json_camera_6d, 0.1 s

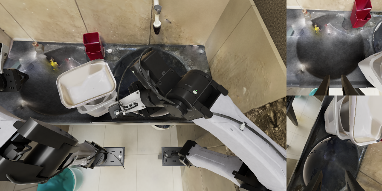R -28 7 476, -47 6 88, -36 -92 -13, 39. L -422 -64 494, -2 -27 96, 100 0 2, 21. Camera 701, 2 -40 -92
{"right": {"position": [-0.028, 0.007, 0.476], "rotation": [-0.802, 0.381, -0.459, -0.363, -0.922, -0.131], "gripper": 0.039}, "left": {"position": [-0.422, -0.064, 0.494], "rotation": [0.000, -0.962, -0.273, 1.000, -0.005, 0.017], "gripper": 0.021}}

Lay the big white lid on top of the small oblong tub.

{"right": {"position": [-0.025, 0.013, 0.475], "rotation": [-0.779, 0.402, -0.482, -0.399, -0.910, -0.114], "gripper": 0.040}, "left": {"position": [-0.422, -0.064, 0.494], "rotation": [0.000, -0.962, -0.273, 1.000, -0.004, 0.016], "gripper": 0.022}}
